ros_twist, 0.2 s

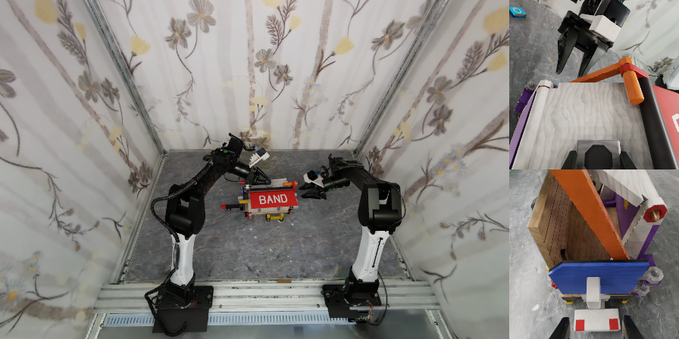R 381 -166 120, -4 86 -51, 100 5 0, 38. L 376 -1 214, -20 -90 -38, -82 -6 57, 30. Camera -127 63 893, 64 -2 -77, -1 -100 1

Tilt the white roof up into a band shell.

right_twist: {linear: {x: 0.000, y: 0.000, z: 0.000}, angular: {x: 0.00, y: 0.00, z: 0.00}}
right_gripper: {position: 0.038}
left_twist: {linear: {x: 0.017, y: 0.004, z: 0.009}, angular: {x: -0.02, y: 0.22, z: 0.00}}
left_gripper: {position: 0.025}
